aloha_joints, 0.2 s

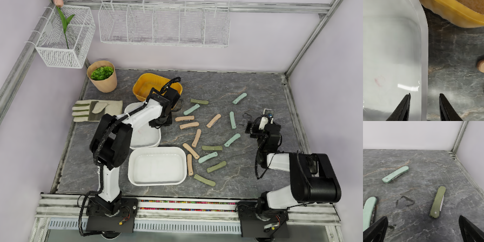R joints 0 89 20 46 10 0, 378 -336 91, 90 -19 -38, -17 -98 8, 94. L joints -30 114 84 -52 -15 -38, 371 142 64, 24 15 -96, 16 -98 -12, 38. Camera -96 43 936, 48 -1 -88, 2 -100 2
[-0.520, 1.990, 1.471, -0.904, -0.269, -0.655, 0.41, -0.003, 1.545, 0.343, 0.798, 0.181, 0.000, 1.00]

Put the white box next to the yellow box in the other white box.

[-0.520, 1.990, 1.471, -0.903, -0.269, -0.653, 0.35, -0.003, 1.545, 0.343, 0.798, 0.181, 0.000, 1.00]
